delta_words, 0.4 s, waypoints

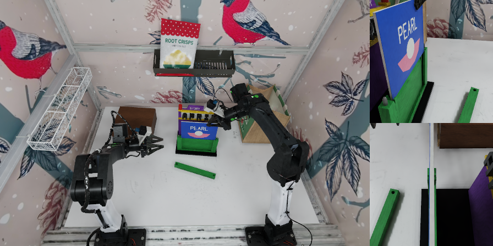R 127 676 546, -76 65 4, 7 2 100, 4. L -94 738 480, 98 9 16, 16 -3 -99, 35. Camera 919, 2 78 63, 100 -2 0

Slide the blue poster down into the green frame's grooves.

R left 1 up 10 near 2 tipaway 1 tipleft 2 close 4 L open 1
